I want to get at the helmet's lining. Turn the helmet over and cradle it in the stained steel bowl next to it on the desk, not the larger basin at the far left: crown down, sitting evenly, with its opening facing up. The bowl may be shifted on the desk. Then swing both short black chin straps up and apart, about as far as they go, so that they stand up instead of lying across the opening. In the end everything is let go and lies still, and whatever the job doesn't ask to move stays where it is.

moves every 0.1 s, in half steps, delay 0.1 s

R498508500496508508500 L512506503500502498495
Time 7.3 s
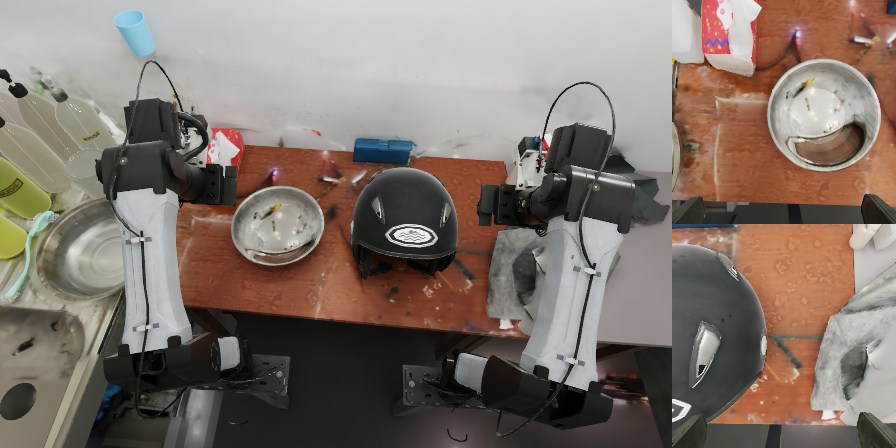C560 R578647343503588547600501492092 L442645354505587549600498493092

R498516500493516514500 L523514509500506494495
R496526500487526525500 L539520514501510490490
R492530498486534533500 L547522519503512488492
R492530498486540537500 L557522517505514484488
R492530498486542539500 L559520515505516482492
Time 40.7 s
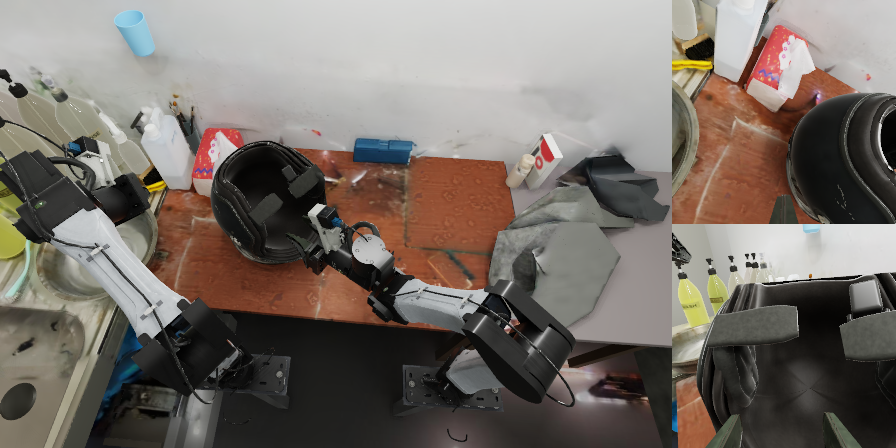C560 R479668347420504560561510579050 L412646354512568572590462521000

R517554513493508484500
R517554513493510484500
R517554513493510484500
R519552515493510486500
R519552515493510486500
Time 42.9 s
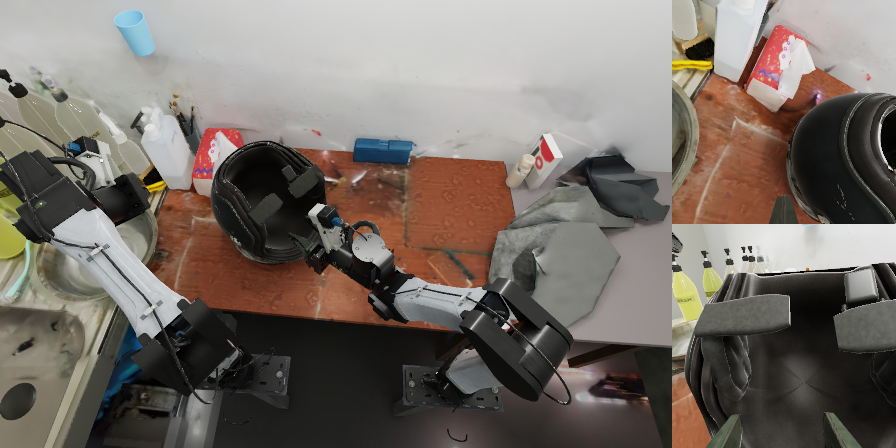C560 R480671349421507561561508578050 L412646354512568572590462521000

R510536501494504492500
R510536501494504492500
R510536501494504492500
R503546514492504492500
R496556528492504494500
R484562541492502496500
R475552547492500498500
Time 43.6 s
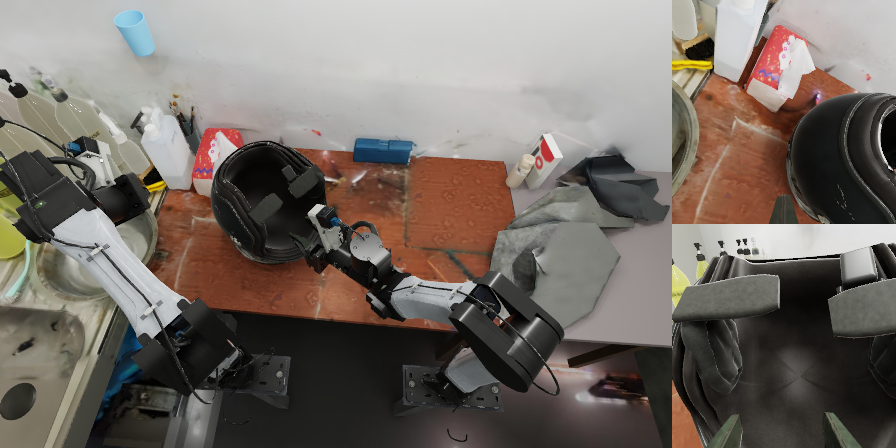C560 R480676351422510562563508577050 L412646354512568572590462521000

R463534550494500500500
R457526548
R452518545
R450516543
R456498536
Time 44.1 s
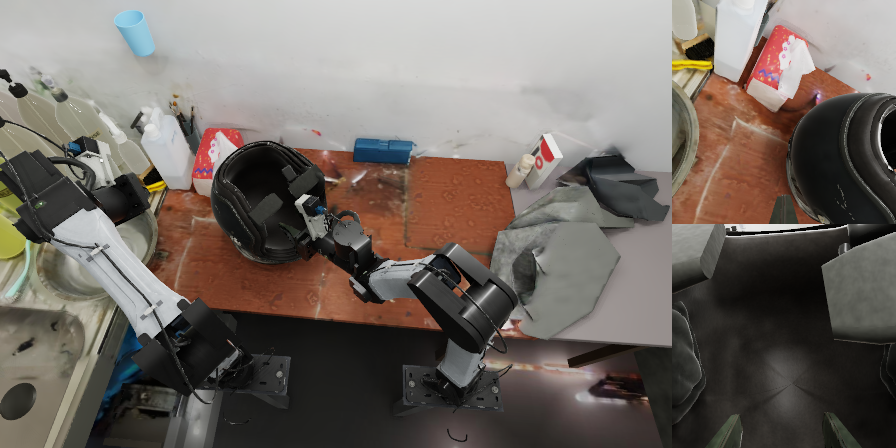C560 R472681361423511563564508577050 L412646354512568572590462521000

R462486528494498500500
R477466515494498502500
R490452505
R504440494
R512414491500498506500
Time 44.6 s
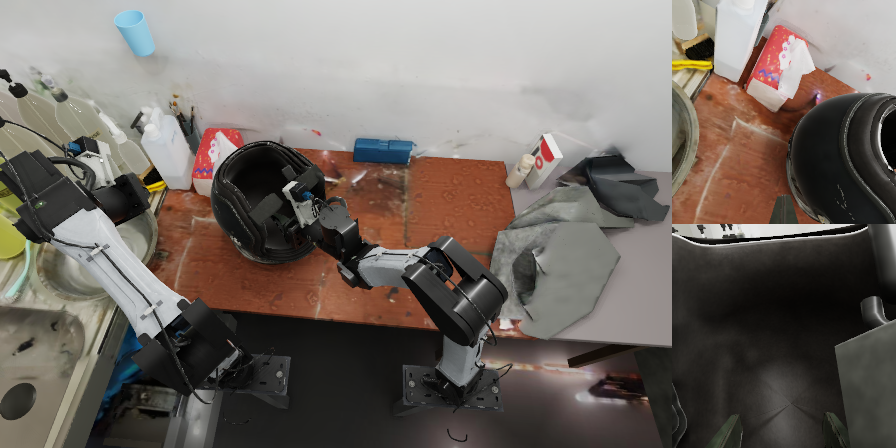C560 R468679366423515562564509576050 L412646354512568572590462521000

R517400489505500510500
R521406489502500508500
R523418487502500508505
R523420487502500508505
R511432483502500508539
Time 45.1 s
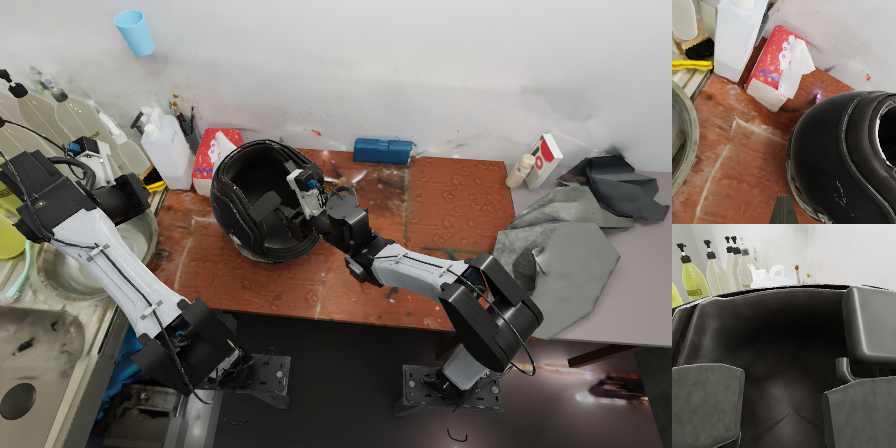C560 R472666364423515562564509576053 L412646354512568572590462521000

R501442480502498508537
R486452473502498508518
R478458463502500506500
R474464459
R474468461
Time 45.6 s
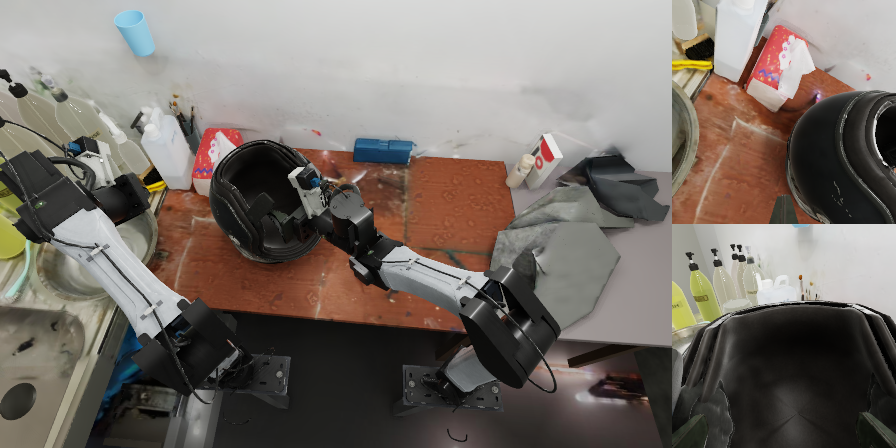C560 R472660359422514562563509577091 L412646354512568572590462521000

R487474477500502506500
R493478486498504504500
R517480509
R534478528
R544476540
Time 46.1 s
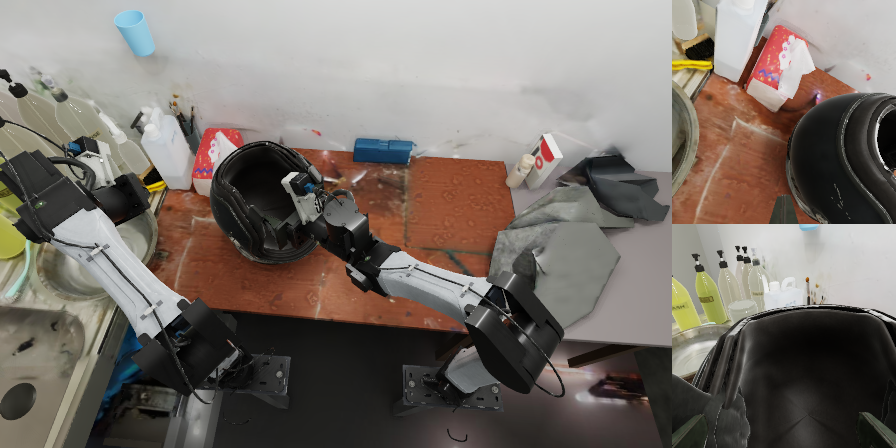C560 R471659357423513562563509577091 L412646354512568572590462521000

R553476549
R538476532500496504500
R525476517500492504500
R516476501502492504500
R514474493502494504500
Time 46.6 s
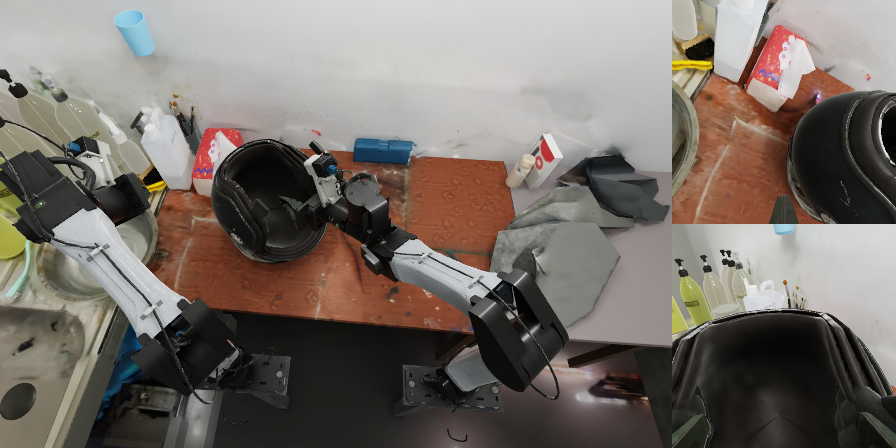C560 R480658366424513563565511576091 L412646354512568572590462521000

R521470475
R530474458
R539482446
R541502442
R535516450494500496500
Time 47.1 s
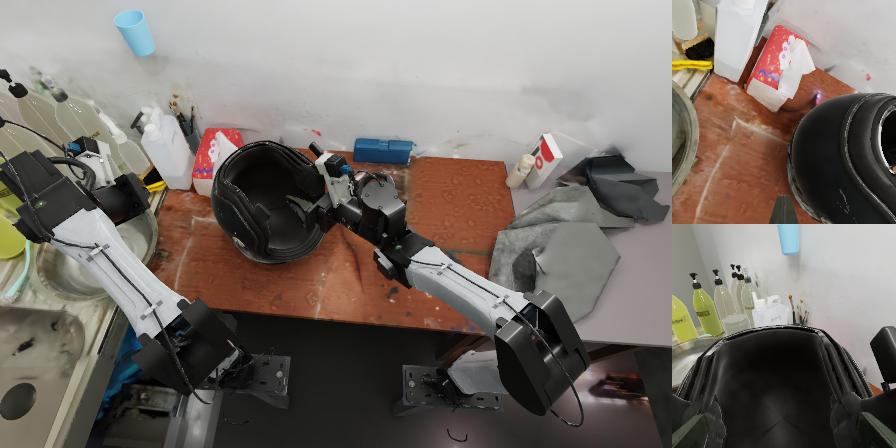C560 R485650360422509562563510577091 L412646354512568572590462521000

R522522467494500496500
R518524471494500496500
R517528473494500496500
R516526471494500496500
R515522475494500496500
